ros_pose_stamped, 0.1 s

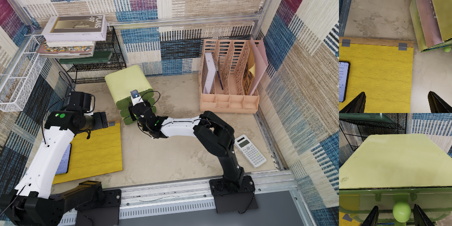R 398 111 191, 90 36 -26, 37 -93 -1, 46. L 275 283 227, 48 8 -88, 17 -99 0, 84. Camera -150 -21 901, 55 -3 -84, -10 -100 -2
right_pose: {position: {x: 0.3978, y: 0.1111, z: 0.1907}, orientation: {x: -0.781, y: -0.144, z: -0.596, w: 0.118}}
right_gripper: {position: 0.0461}
left_pose: {position: {x: 0.2749, y: 0.2826, z: 0.2269}, orientation: {x: -0.965, y: -0.080, z: -0.249, w: 0.022}}
left_gripper: {position: 0.0844}

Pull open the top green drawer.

right_pose: {position: {x: 0.4004, y: 0.1100, z: 0.1861}, orientation: {x: -0.783, y: -0.156, z: -0.591, w: 0.114}}
right_gripper: {position: 0.0463}
left_pose: {position: {x: 0.2748, y: 0.2826, z: 0.2267}, orientation: {x: -0.965, y: -0.080, z: -0.249, w: 0.021}}
left_gripper: {position: 0.0830}
